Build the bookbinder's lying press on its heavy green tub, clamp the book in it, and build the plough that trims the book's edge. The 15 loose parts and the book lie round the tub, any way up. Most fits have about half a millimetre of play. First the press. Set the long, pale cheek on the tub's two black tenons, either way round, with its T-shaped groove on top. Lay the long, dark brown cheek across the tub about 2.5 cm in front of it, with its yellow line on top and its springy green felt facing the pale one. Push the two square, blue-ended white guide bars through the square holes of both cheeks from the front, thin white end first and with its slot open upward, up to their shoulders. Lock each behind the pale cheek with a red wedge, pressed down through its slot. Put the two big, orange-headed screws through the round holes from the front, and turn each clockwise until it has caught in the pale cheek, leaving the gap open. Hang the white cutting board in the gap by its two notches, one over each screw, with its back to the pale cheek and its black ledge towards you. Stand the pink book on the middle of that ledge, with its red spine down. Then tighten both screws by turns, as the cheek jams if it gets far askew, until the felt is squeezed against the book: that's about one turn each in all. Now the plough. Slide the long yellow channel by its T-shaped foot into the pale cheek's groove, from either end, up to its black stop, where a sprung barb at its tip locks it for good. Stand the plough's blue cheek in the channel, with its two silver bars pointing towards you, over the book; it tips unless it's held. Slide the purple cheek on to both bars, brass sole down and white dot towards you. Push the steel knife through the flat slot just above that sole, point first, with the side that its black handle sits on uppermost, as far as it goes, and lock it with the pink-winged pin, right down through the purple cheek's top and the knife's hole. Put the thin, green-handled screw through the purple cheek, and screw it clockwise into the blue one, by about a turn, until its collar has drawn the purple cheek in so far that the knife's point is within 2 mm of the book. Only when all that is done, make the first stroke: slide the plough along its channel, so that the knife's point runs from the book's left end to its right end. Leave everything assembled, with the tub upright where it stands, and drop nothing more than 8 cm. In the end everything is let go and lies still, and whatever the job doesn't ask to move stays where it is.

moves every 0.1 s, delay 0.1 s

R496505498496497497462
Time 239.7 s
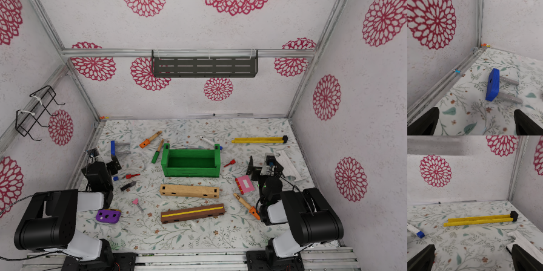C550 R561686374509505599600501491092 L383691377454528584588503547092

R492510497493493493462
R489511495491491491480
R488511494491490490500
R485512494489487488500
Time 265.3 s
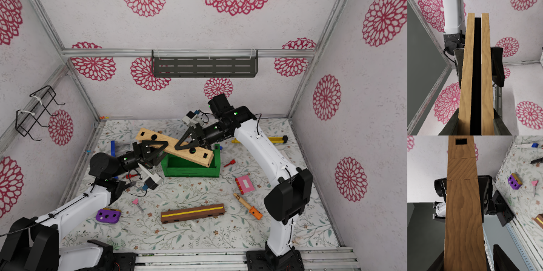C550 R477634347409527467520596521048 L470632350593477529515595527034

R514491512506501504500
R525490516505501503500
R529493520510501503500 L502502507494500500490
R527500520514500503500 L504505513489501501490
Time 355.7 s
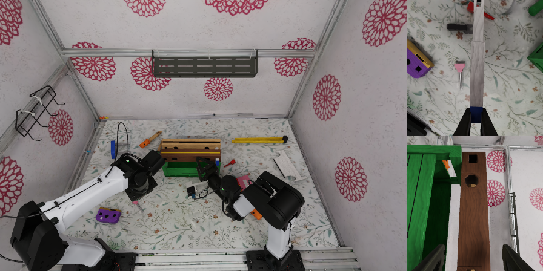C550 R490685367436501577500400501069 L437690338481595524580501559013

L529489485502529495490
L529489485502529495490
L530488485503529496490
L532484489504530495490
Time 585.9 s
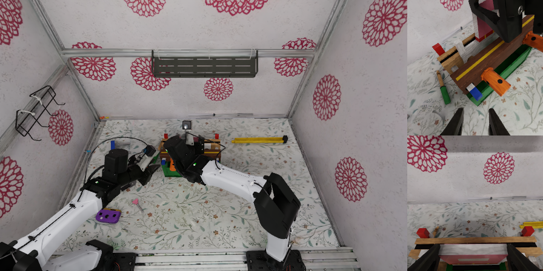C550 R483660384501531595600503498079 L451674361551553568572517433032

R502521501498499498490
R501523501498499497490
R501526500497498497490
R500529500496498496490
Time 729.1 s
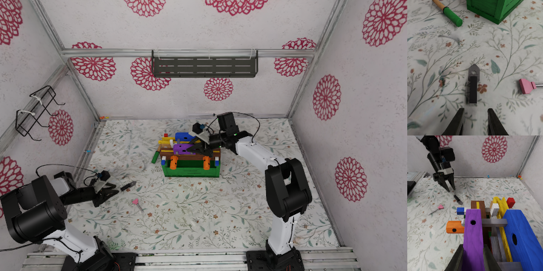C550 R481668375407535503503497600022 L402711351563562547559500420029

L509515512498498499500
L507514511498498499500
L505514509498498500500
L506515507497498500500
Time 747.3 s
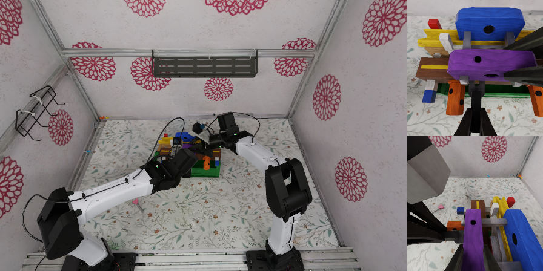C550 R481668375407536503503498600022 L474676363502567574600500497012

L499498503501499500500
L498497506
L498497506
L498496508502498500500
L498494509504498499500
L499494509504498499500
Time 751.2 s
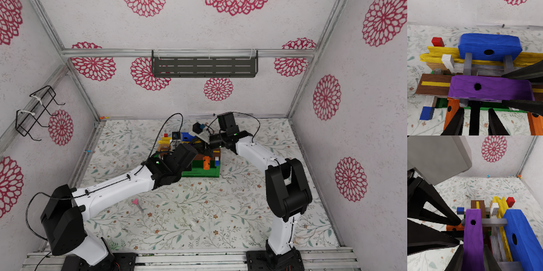C550 R481668375407536503503498600022 L474673370501562579600497500031

L499509493494503503500
L497500480494502502500
L495490467493501502500
L492487460490502502500
L489483459487503501500
L474497472483499503515
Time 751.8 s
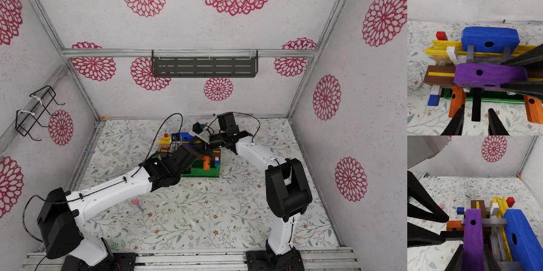C550 R481668375407536503503498600022 L473670364501565576600498500031

L464514482478496505515
L462525487477495507508
L460529487474495506500
L463530485472496505500
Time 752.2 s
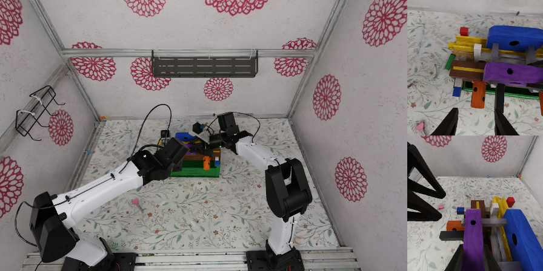C550 R481668375407536503503498600022 L463668363495573568600500507045

L471528484475497504500
L470530481473497503500
L469531479471496501500
L476526480475497500500
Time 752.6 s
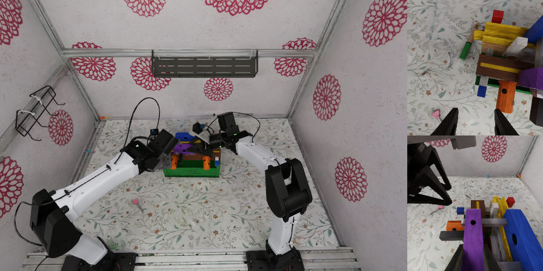C550 R481668375407536503503498600022 L452673363488584553599504516045

L473526478474495498500
L472527474472495497500
L469528472470493494500
L466529470469491493500
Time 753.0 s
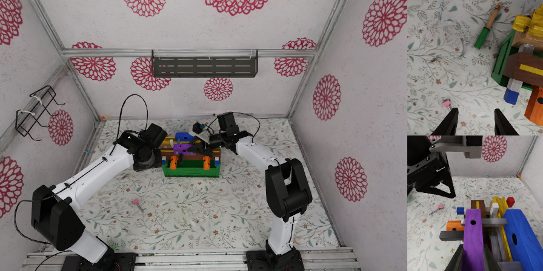C550 R481668375407536503503498600022 L441678362485592537596505526045

L471531463468491491500
L476533459468491490500
L487527462474495492500
L489527461474494490500
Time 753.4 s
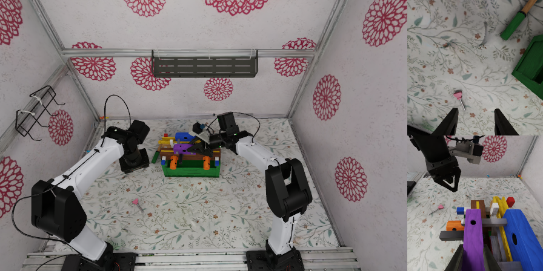C550 R481668375407536503503498600022 L429685360489598516592504539045

L489525460473491488500
L487528460472488485500
L486529460472486483500
L493529462476488483500
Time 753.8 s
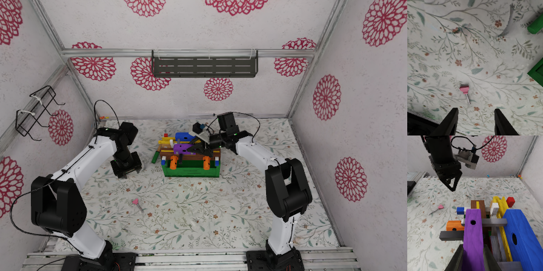C550 R481668375407536503503498600022 L421691355497600501587502550045

L500526467480491484500
L506522471484493486500
L509517477488496488500
L510515478489497490500
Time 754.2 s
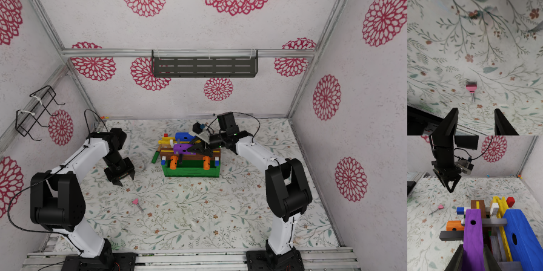C550 R481668375407536503503498600022 L416697351507599490580500560045

L510513477489498492500
L510513476488499493500
L509513475488499494500
L508513475488499494500
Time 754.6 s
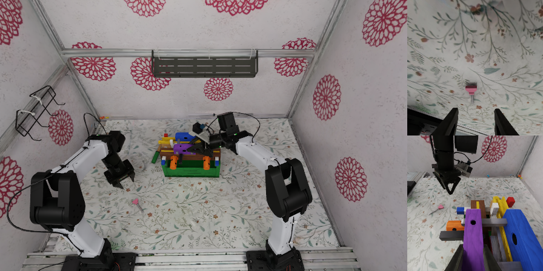C550 R481668375407536503503498600022 L416700350510599489579499562045

L508513474488498494500
L509511476489498494500
L509508478489499494500
L510506479490499494500
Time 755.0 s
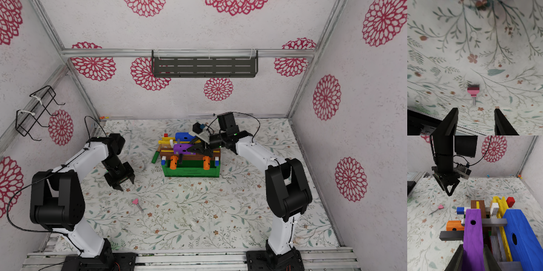C550 R481668375407536503503498600022 L416702349511599487578499562045

L510505479490499494500
L510505479490499494500
L509504479489499494500
L508503481490500495500
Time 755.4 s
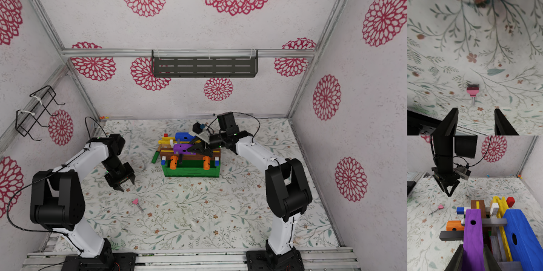C550 R481668375407536503503498600022 L417703348513598486578499563045

L506501484492500497500
L503500489495500498500
L502499493497500499500
L501499497
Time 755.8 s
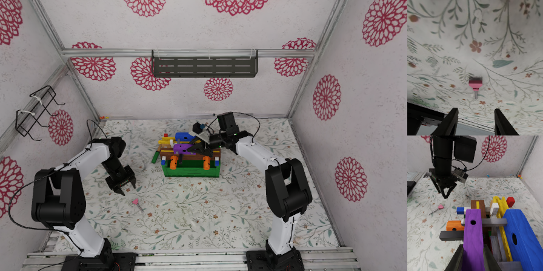C550 R481668375407536503503498600022 L418704344516596479577500563045

hold
hold
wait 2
L504513500501501501500
L508523499501502502500
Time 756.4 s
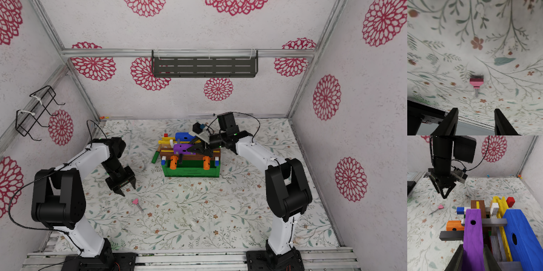C550 R481668375407536503503498600022 L419704343517596478577501563045

L508524501
L507524505503501502500
L504522507504499501500
L503518506504499501500
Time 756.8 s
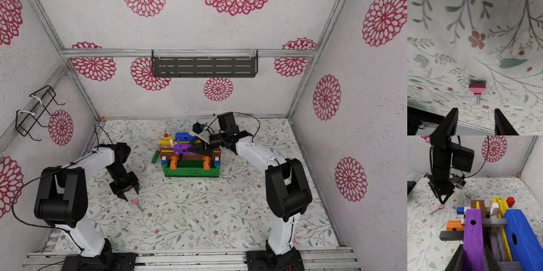C550 R481668375407536503503498600022 L421710340516596475579503561045

L503516506503499501500
L503514506503499501500
L503513504
L502510504
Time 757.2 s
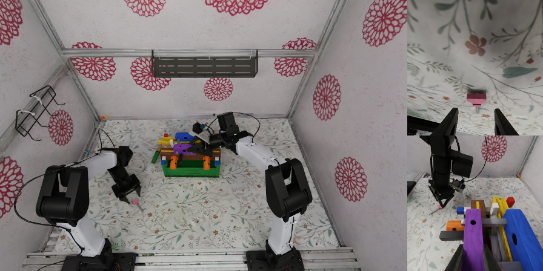C550 R481668375407536503503498600022 L422715340516596476579503562045

L502509504
L502509504
L502509503
L500508503501499500500
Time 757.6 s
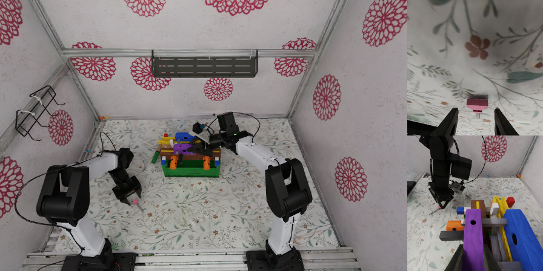C550 R481668375407536503503498600022 L422717339515596476579503562045

L498507505
L498506505
L499504504
L499503504
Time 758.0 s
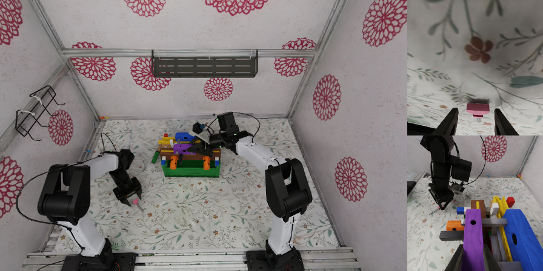C550 R481668375407536503503498600022 L422718338515596475579503562045

L499503505
L499502505
L499502505
L499502504
L500502503
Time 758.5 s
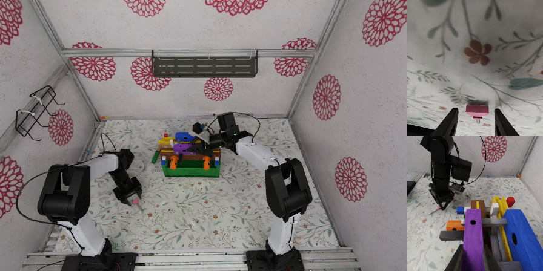C550 R481668375407536503503498600022 L422719339515596476578503562045

L500501502
hold
hold
hold
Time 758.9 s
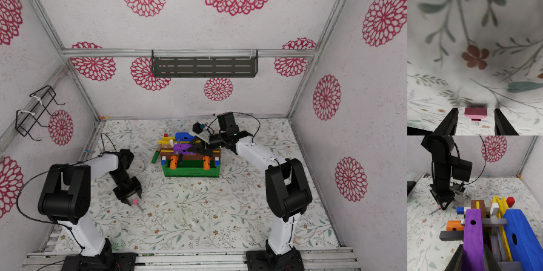C550 R481668375407536503503498600022 L422719340516596477578502562045

L500500500500499500460
L500500500500499500460
L500500500500499500475
L500500500500499501475
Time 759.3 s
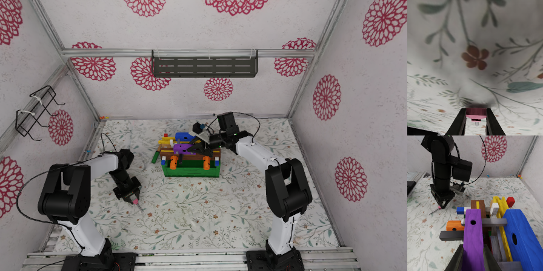C550 R481668375407536503503498600022 L422719340516596477578502562025

L500500500500499501475
hold
hold
hold
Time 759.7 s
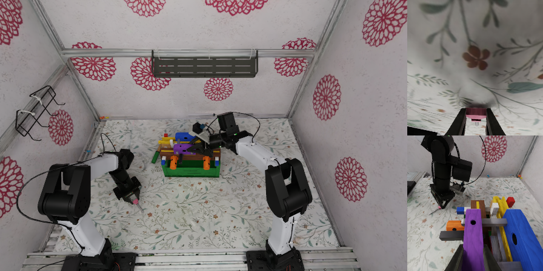C550 R481668375407536503503498600022 L422719340516596477578503563025

hold
L501481500501503499490
L502463500501505497490
L506449505507509494490
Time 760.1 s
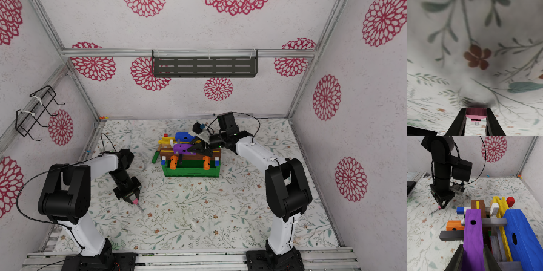C550 R481668375407536503503498600022 L422718339516596476578503563025

L510440510514512491490
L513444508518515489490
L515451506519517489490
L517458509520518489490
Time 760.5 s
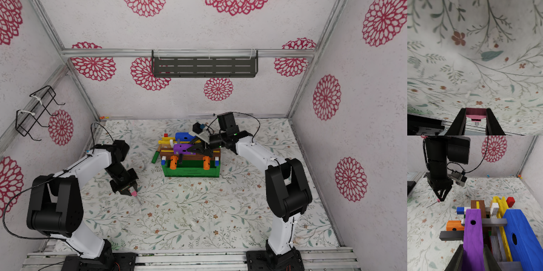C550 R481668375407536503503498600022 L424704343520597488583490555025

L518461516522518490490
L519461518524519490490
L520461520526520490490
L521460520527521490490
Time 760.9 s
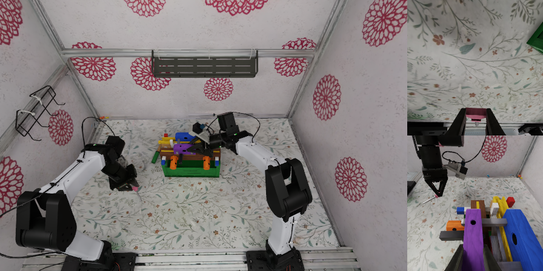C550 R481668375407536503503498600022 L427695345527596501588475540025

L521459521528522491490
L522459522529522492490
L523457523530522492490
L524456524531522493490
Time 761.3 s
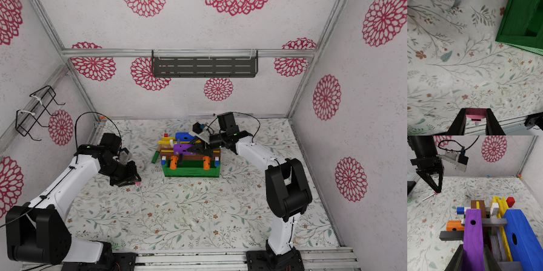C550 R481668375407536503503498600022 L431687348535593515591463518025

L525454524532522493490
L525453525532522493490
L526451525532522493490
L527450526533521494490
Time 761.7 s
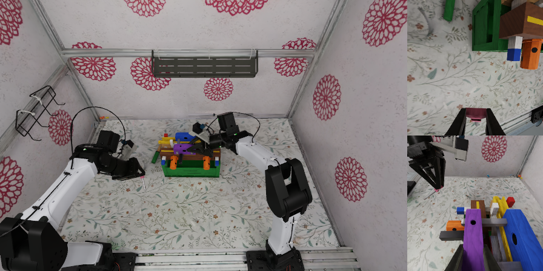C550 R481668375407536503503498600022 L436679352543586527590457494025

L528448526533521494490
L529446525534521495490
L530444526535521495490
L531446527534521495490
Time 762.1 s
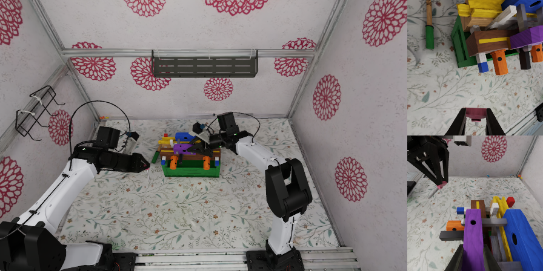C550 R481668375407536503503498600022 L443672358551578537586458470025

L532448527533521495490
L533447527534520495490
L534447526534520495490
L535448525534520495490
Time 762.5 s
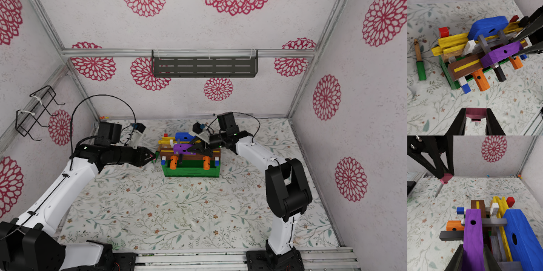C550 R481668375407536503503498600022 L450663363559567544578466448025

L535446524534520495490
L536445523535519495490
L537444521535519494490
L537446519535518494490
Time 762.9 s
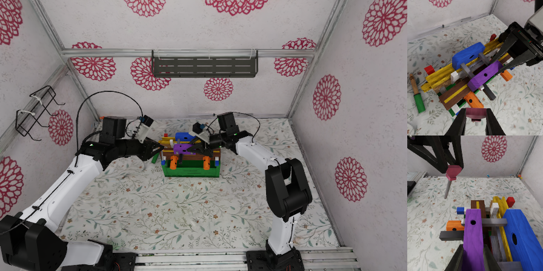C550 R481668375407536503503498600022 L459655369568556548568477430025

L536448518535518494490
L533458515531516495490
L528466512527513495490
L524472509523511495490
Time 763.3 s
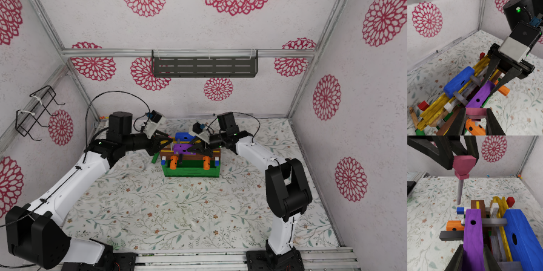C550 R481668375407536503503498600022 L467649373576544548557491419025

L518474506520509496490
L513482503516507496490
L511488502512506497490
L510492501510506497490
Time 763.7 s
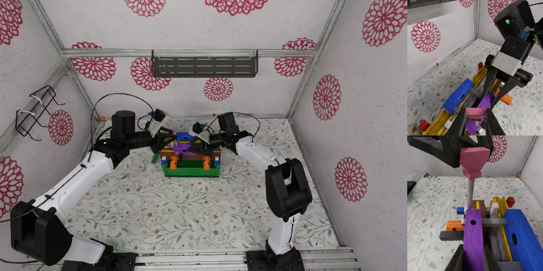C550 R481668375407536503503498600022 L471647375579538549553499415025

L511491501510505497490
L511492500510505497490
L510490500509505497490
L508490499508505497490
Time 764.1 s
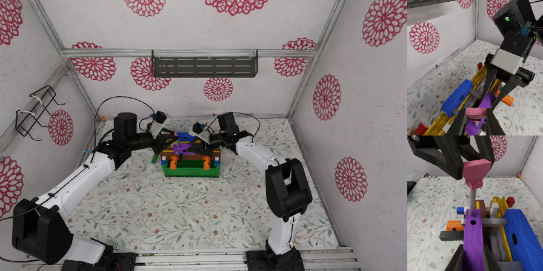C550 R481668375407536503503498600022 L472649376580536549552500415025

L508490499507504498490
L507490499507504498490
L507491499507504498490
L506490499507504498490
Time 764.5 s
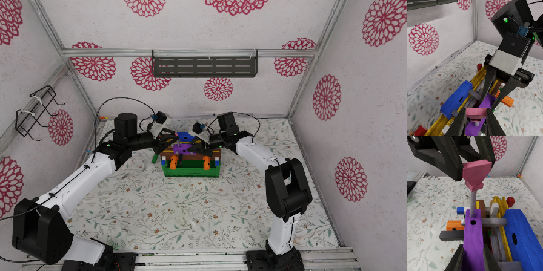C550 R481668375407536503503498600022 L472649375580535548552500414025

L506491499506503498490
L504491500505503499490
L502494500504502499490
L500496501
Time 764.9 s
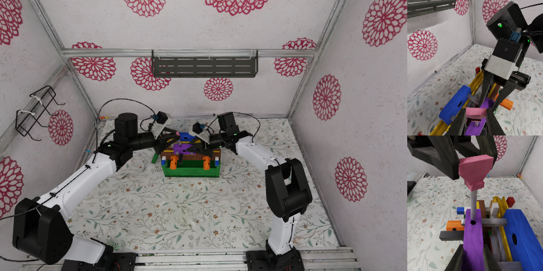C550 R481668375407536503503498600022 L474647375582532547549504413025

L500497501
hold
hold
hold
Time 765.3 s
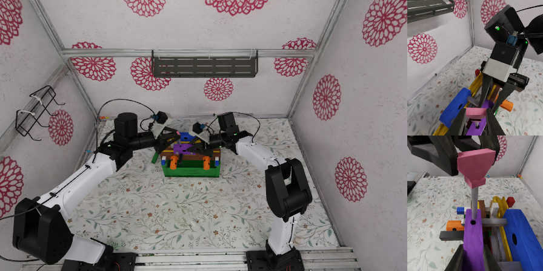C550 R481668375407536503503498600022 L474646375583531547548505412025

L499499501
L498498500500498500490
L498498500
L498497500501498499490
L497496500501497499490
L497496499501497499490
L496496499501497499490
L496495499501496499490
L497497499501497499490
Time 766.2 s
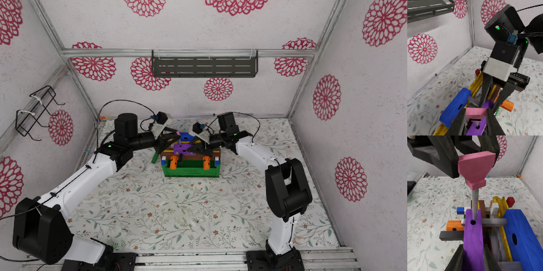C550 R481668375407536503503498600022 L474647375583530547548505412025

L498499499
L499501498500499500490
L500501498
L500500498
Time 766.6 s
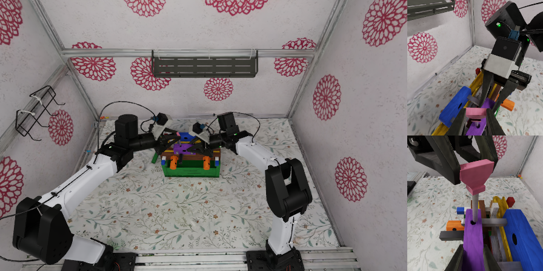C550 R481668375407536503503498600022 L474648375582531548548505413025

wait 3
L500500499
hold
L499499500
L499498500
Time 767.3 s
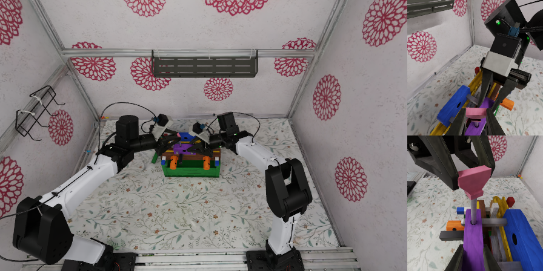C550 R481668375407536503503498600022 L474649375582531547548505413025

L499498500
L499498500
L499499500
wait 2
L499500500
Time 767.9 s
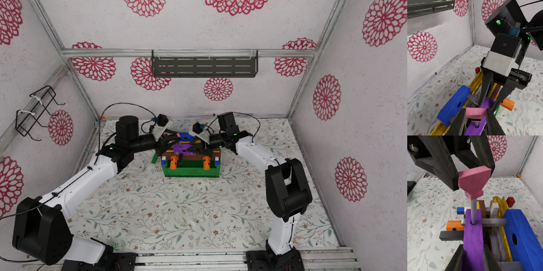C550 R481668375407536503503498600022 L474649375582531548549505413025

hold
L500502500
L500504501
L500506501
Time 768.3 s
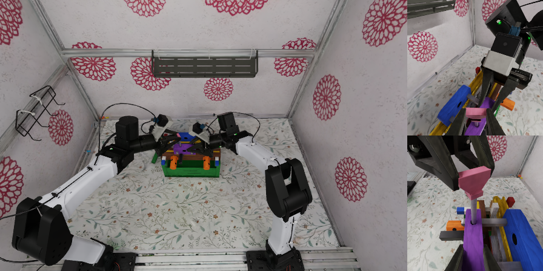C550 R481668375407536503503498600022 L474649375582530548549505413025

L500506501
L500506500
L500506501
L500506501
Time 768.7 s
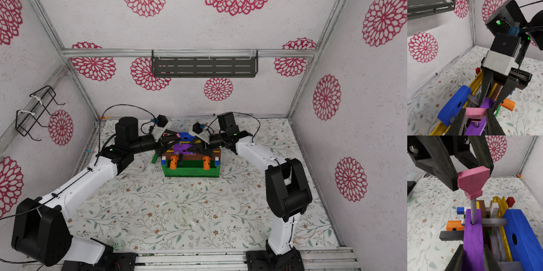C550 R481668375407536503503498600022 L474649375582529549549506413025

L500505501
L500505501
L500505501
L500505501
L500505501
L500505501
L500505501
L500505501
L500505501
L500505501
L500505501
L500504501
L500504501
L500504501
L500500500500500500490
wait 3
L498502500499501500490
L497504500498502501490
L497507499497502501490
L498508498497502501490
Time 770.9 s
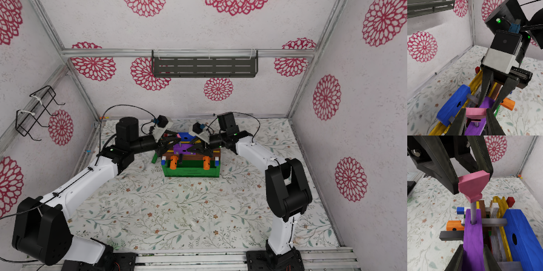C550 R481668375407536503503498600022 L474651375582531548549505413025

L497499496
L497497496
L496499496500501500490
L496498496
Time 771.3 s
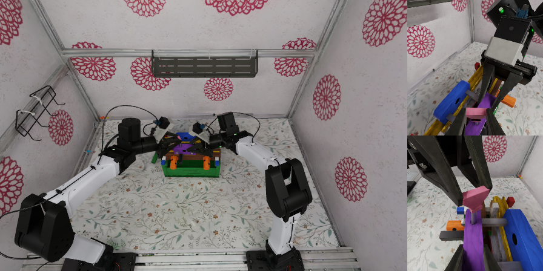C550 R481668375407536503503498600022 L475654375582533547548504412025

L497497497501501500490
L497497498502501499490
L497496499
L497497499
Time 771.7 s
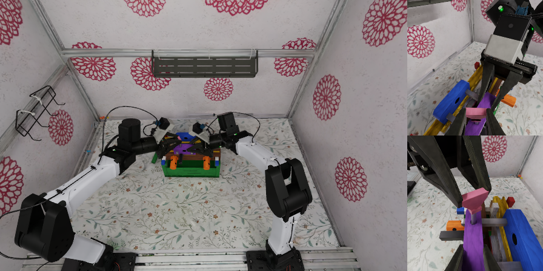C550 R481668375407536503503498600022 L475654375582532547548504412025

L497497499
L497499499
L497500499
L497502499
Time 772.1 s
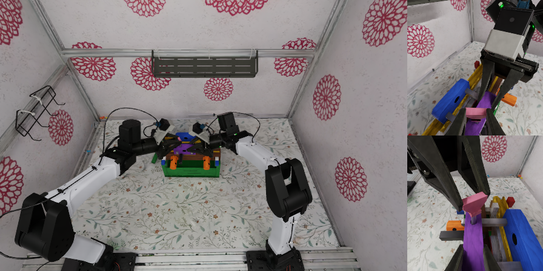C550 R481668375407536503503498600022 L475656375582532547548504412025

L498502499
L498500499
L498500499
L498500499
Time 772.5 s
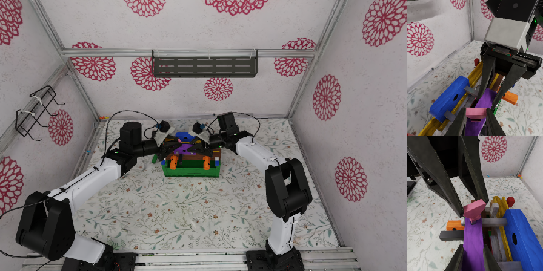C550 R481668375407536503503498600022 L475658375582532546548504412025

L498499499
L498500499
L498501499
L498499499
